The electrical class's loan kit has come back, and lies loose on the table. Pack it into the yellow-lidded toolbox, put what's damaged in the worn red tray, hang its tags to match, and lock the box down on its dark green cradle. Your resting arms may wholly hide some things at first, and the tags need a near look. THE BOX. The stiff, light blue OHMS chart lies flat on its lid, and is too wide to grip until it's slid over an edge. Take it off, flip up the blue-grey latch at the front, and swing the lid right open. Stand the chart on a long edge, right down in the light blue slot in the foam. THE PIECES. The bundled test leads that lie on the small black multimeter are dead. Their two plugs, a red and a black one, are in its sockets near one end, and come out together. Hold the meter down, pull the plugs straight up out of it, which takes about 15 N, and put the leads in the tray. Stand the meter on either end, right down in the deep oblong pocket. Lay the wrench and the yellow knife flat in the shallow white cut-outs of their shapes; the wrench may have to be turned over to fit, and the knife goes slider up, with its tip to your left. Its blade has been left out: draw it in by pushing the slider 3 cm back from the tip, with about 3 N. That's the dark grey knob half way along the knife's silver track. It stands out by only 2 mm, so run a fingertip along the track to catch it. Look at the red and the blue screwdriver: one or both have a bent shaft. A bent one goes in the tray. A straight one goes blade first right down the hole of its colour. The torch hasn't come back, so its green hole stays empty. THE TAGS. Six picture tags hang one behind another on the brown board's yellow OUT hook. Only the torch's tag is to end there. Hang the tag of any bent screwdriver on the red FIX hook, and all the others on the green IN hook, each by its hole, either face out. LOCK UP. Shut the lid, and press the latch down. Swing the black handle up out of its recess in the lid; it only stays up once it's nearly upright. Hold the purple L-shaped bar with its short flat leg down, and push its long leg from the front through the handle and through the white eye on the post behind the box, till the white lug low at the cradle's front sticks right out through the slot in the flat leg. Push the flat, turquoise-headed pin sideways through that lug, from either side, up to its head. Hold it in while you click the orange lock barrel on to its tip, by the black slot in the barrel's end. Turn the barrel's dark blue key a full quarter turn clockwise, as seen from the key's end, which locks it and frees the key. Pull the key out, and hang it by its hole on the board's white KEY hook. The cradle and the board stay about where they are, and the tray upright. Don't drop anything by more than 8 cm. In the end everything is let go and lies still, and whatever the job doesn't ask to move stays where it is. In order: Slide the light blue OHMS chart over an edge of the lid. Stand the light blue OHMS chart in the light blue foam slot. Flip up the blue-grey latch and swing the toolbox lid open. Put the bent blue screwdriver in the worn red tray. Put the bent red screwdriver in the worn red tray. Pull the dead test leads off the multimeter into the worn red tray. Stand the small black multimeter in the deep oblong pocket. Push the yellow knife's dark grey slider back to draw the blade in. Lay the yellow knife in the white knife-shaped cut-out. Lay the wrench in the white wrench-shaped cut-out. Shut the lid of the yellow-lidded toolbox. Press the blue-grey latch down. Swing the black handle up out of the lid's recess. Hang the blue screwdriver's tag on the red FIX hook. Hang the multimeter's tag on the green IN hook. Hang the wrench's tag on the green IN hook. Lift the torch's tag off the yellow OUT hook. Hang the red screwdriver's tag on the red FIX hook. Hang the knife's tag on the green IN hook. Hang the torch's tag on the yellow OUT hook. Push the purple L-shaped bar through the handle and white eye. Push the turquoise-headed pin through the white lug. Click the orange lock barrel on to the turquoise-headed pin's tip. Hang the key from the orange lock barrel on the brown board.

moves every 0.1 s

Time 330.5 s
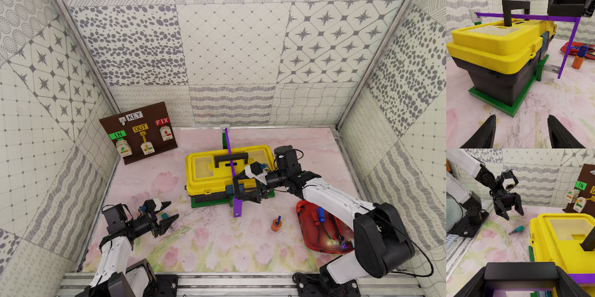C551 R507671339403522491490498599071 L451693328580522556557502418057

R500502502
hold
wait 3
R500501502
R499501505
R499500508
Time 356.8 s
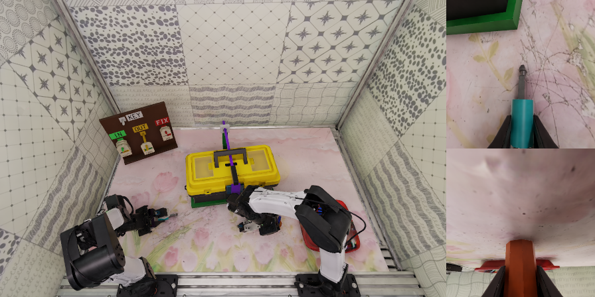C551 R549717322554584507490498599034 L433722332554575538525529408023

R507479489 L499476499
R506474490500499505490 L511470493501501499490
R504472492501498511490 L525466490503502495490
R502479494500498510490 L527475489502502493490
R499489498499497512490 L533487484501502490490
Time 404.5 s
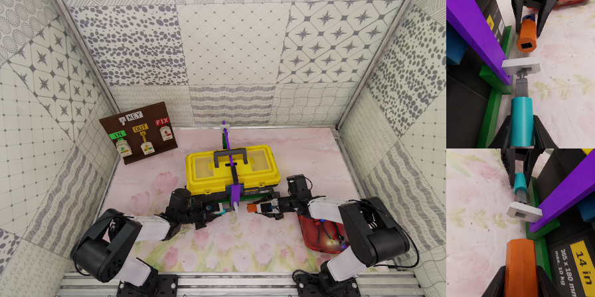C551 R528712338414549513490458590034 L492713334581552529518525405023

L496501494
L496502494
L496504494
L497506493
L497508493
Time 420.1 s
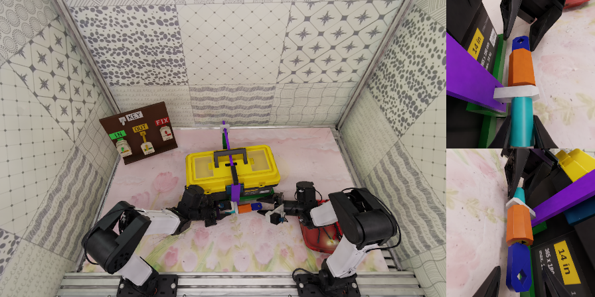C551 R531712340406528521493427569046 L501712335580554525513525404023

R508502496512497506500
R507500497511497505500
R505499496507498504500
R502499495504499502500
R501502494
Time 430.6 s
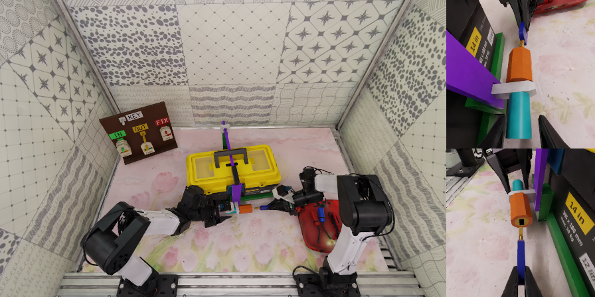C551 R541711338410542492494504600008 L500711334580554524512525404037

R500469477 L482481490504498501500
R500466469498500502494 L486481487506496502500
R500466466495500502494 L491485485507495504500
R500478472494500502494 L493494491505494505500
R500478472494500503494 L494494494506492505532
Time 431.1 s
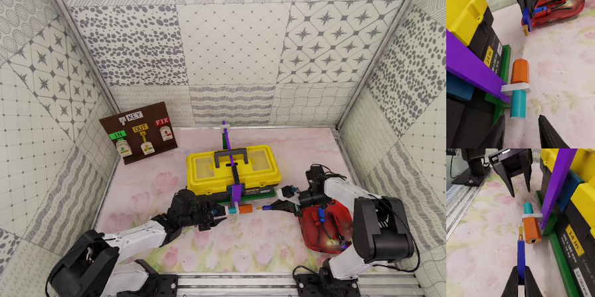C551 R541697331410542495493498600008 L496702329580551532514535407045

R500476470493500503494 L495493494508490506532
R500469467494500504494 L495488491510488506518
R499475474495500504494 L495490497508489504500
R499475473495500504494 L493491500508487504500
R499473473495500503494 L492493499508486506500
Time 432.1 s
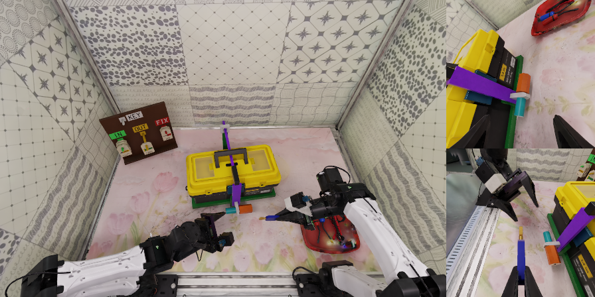C551 R537670310409542495493497600007 L498688313570543557521564426069

R469481495486510489494 L486463499521474505500
R465491508485515485494 L486456500523473503500
R460499521486518482494 L486454500523473502500
R458502530488521480494 L485456500522474501500
R467502533493520484494 L485465504517477501500
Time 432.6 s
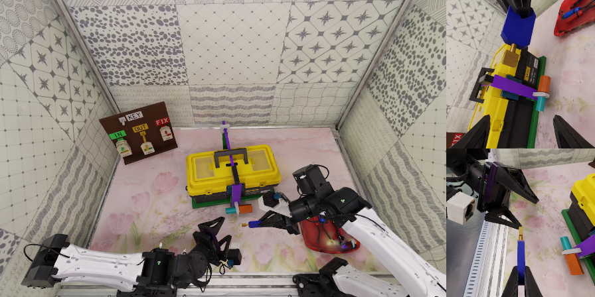C551 R522665306418557491500515599008 L498675306558528577528582449069

R470503532495520486494 L485470505515480501500
R474504528497518487494 L487474504513483501500
R473499525499515489494 L490474502512485499500
R474499523500512491494 L493476500510488499500
R479501522500511493494 L495480502507490498500
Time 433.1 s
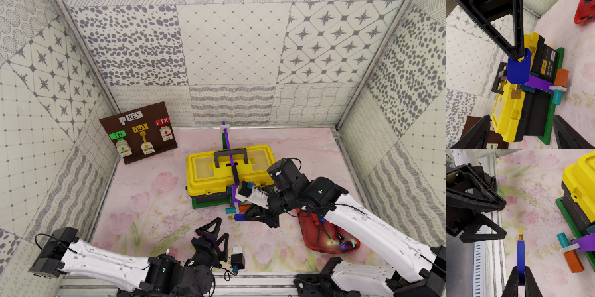C551 R513666311428570497517522596008 L496671305547519586528589464069

R483502519500509494494 L495482503504492496500
R485501516501507495494 L497484504503493496500
R486501513501506496494 L498487503502494496500
R487502512501505496494 L499487502502495496500
R487502512501505496494 L499488502501495496500
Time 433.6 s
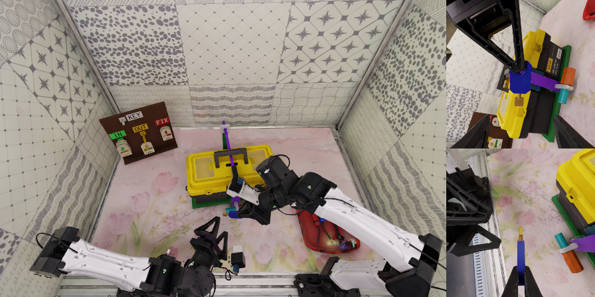C551 R509666313433574499524523594008 L495668305544517588530590468069

R487502512501504496494 L499490502501496496500
R489502511502503497494 L499494501500497497500
R492502510502503498494
R494502509503502499494
R494501509503502500494
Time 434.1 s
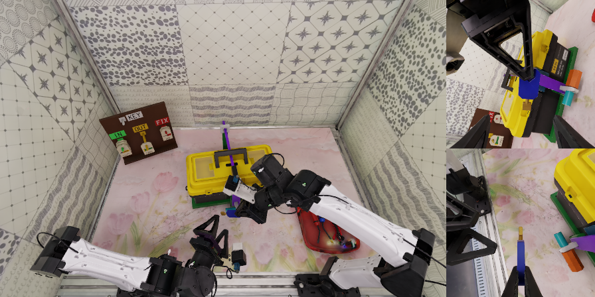C551 R507666314435576500527524593008 L495666306541515590534589470069

R493501509503501500494
R493500509503501501494
R494500508503500501494
R495499506503500501494
R496498504
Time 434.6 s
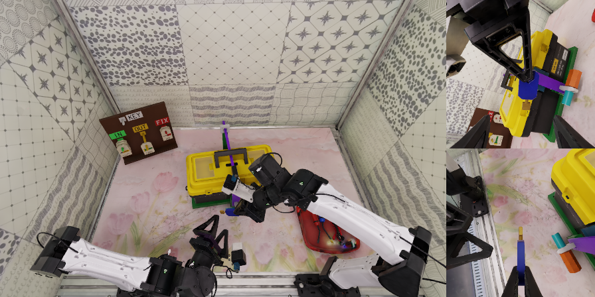C551 R506667315436577501529522593008 L495666306541515590535589469069

R497498503
R498498502
hold
hold
hold
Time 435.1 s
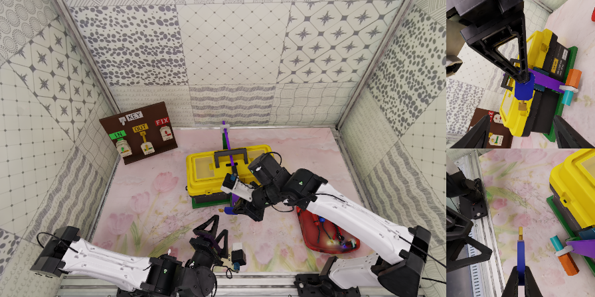C551 R506666316435576502528521593008 L495666306541515590534589469069

hold
L506502509501502501500
L510504516
L510505517
L510508514501503502500
L509507511501504502500
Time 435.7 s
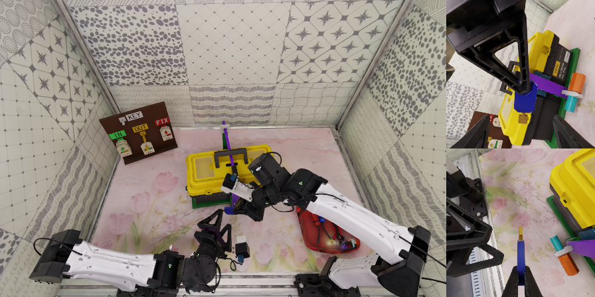C551 R506666316435576502528521594008 L498667310541515590534589469069

L508507511501503502500
L506507510501503502500
L505507508501502502500
L504507508
L504507508
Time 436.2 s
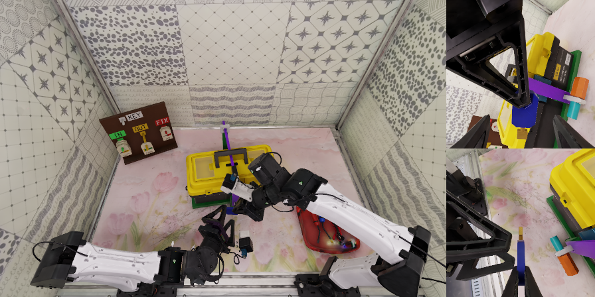C551 R506666316435576502528521594008 L500667314542516589533589469069

L503507509
L502506507
L501505504
L500505502
L499505502
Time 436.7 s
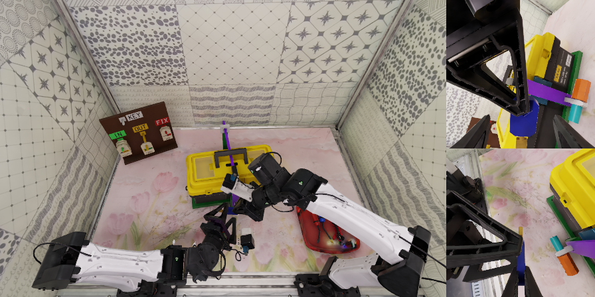C551 R506666316435576502528521594008 L501668316543516589533589469069

L498505502
L498505502
L498505502
L499503501
hold
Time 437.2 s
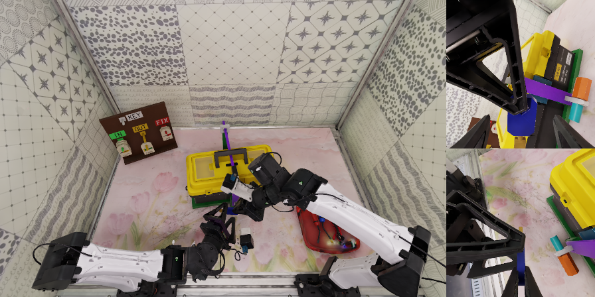C551 R506666316435576502528521594008 L501669316543515589532590469069

hold
hold
L499501500500500500460
L500501500500500500460
L500501500500500500460
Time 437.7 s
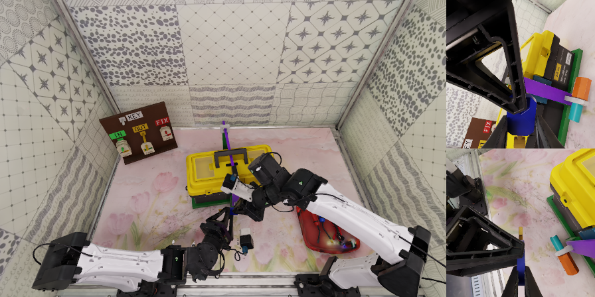C551 R506666316435576502528521594008 L501669316543515589532590469029

L500499500500500500469
L500500500500500500473
L500500500500500500473
L500500500500500500473
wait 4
R499500500500500501518
R499500500500500501518
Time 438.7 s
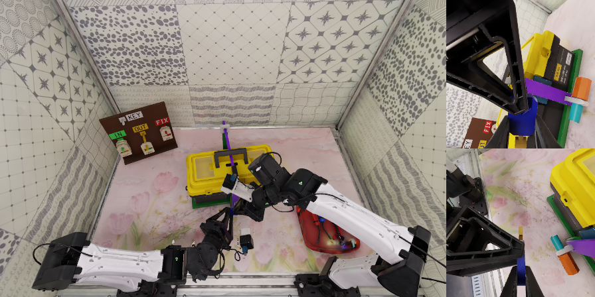C551 R506666316435576502528521594017 L501669316543515589532590469027

R499500500500500501514
hold
hold
hold
R509492499
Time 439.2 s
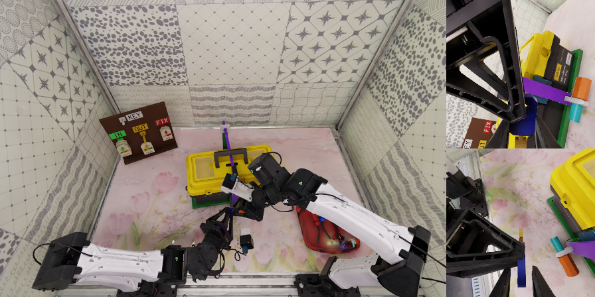C551 R505666316435576502528521594024 L501669316543515589532590469027

R518483499
R525474497
R530466497
R523475493
R516489491
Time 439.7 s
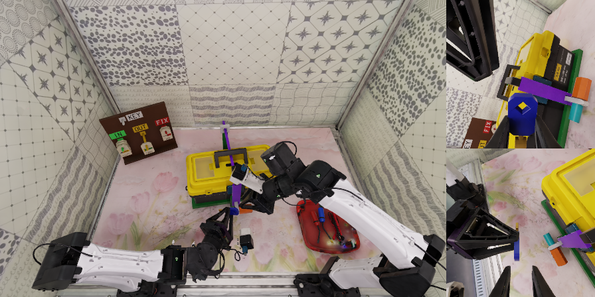C551 R512656318433574504529520594024 L501669316543515589532590469027

R510501490498498497500
R507503493498499497500
R506502494
R505501495
R504501496
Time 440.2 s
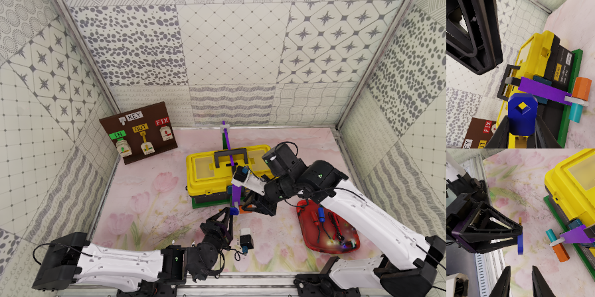C551 R513657316434575502528522594024 L501669316543515589532590469027

R503500497
R502499498
hold
hold
hold
hold
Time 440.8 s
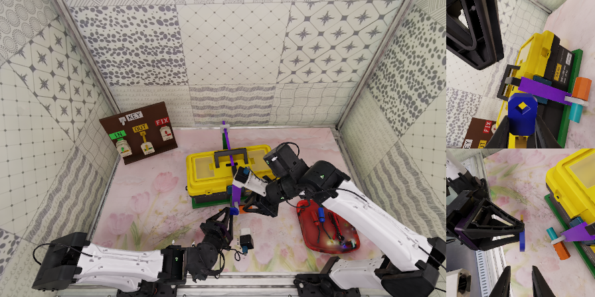C551 R514657315435576502528522594024 L501669316543515589532590469027

R511504501500505498540
R522507502499511497540
R536511502499517495528 L491498507501498497490
R544515503498522494507 L482497514502496494490
R534514503498519494500 L482495514502497494490
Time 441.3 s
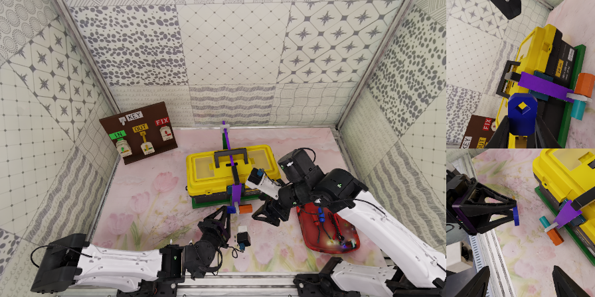C551 R524658314437577511540520589070 L498671319540515590533590471027

R530515504497518494500 L478488517503496490490
R528515505496518493500 L475484520503496488490
R533517506496520493500 L468486525504495487490
R526513504497516494500 L478487517504497489490
R526513503497515495500 L481487515504498489490
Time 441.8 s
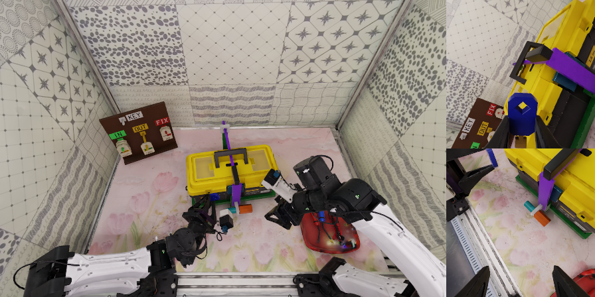C551 R534661315444580522557518580070 L486669328532508594547585477027

R528514503497516494500 L480487517504498489490
R533517504497519494500 L472486523504496487490
R526513503497515495500 L479486517504498489490
R526513503497515495500 L482487515504500488490
R528514503497516494500 L481488517504500487490
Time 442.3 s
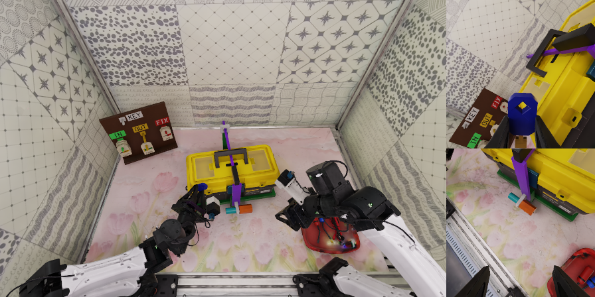C551 R544663315451582530570517569070 L475667337525502597557580484027

R533516503496518493500 L473487523504497485490
R526513501497514495500 L482487516504499488490
R526512502497515495500 L484486515505500487490
R528514501497516495500 L482487517505500486490
R533516502496518494500 L474487523505498485490
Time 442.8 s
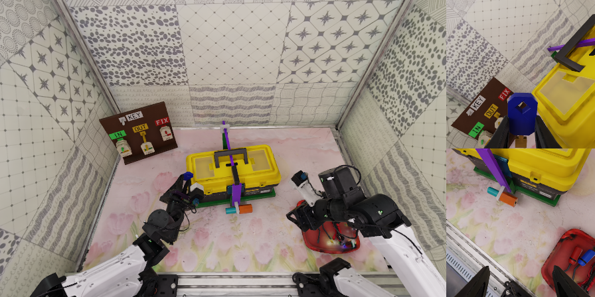C551 R554666316461584537582514556070 L463664346515495599569572493027

R526513501497514495500 L482488516505500488490
R526513501497514495500 L485489516505501488490
R528513501497515494500 L483488518506500487490
R534515501496517494500 L474487523506498485490
R526513500497513495500 L482485516506499487490
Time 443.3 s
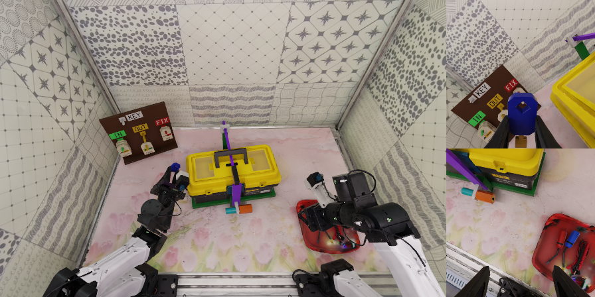C551 R565669316472586543592511538070 L451666356505494600577564500027

R526513500497512495500 L483482516508500487490
R527513499497512494500 L481479520509499486490
R533514500497515493500 L473480526509497485490
R525512499497511494500 L482477519510499487490
R525512499497511495500 L483475519511499487490
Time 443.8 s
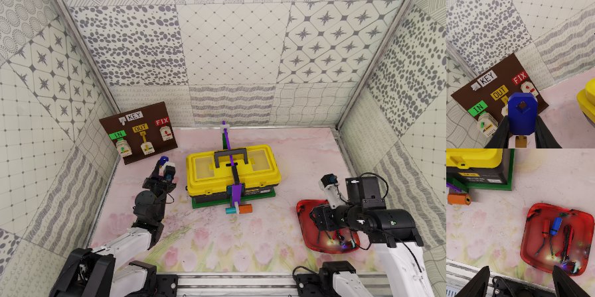C551 R574672316483587546597507522070 L441668364497493600584553506027

R528512500497512495500 L480477521511498486490
R534514500497515494500 L471480527511496486490
R524512499498510495500 L480480520510497489490
R520510499498508495500 L481480520510498489490
R521509500498508495500 L478479522511497488490
